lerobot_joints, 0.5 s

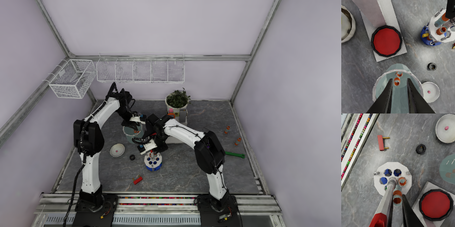R joints 46 114 95 -67 -20 -74, 236 22 116, -18 31 -93, 87 49 -1, 19. L joints -13 124 114 -80 25 92, 391 141 136, -10 -41 -91, -96 27 -1, 27. Camera -132 -64 886, 64 0 -77, 0 -100 0
{"right_j1.pos": 45.9, "right_j2.pos": 113.7, "right_j3.pos": 94.8, "right_j4.pos": -67.3, "right_j5.pos": -20.3, "right_j6.pos": -73.9, "right_grip.pos": 21, "left_j1.pos": -13.1, "left_j2.pos": 124.0, "left_j3.pos": 113.7, "left_j4.pos": -79.8, "left_j5.pos": 24.9, "left_j6.pos": 92.1, "left_grip.pos": 29}

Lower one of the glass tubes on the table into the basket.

{"right_j1.pos": 46.0, "right_j2.pos": 114.1, "right_j3.pos": 92.7, "right_j4.pos": -65.0, "right_j5.pos": -20.3, "right_j6.pos": -74.3, "right_grip.pos": 0, "left_j1.pos": -13.1, "left_j2.pos": 124.0, "left_j3.pos": 113.7, "left_j4.pos": -79.8, "left_j5.pos": 24.9, "left_j6.pos": 92.1, "left_grip.pos": 28}
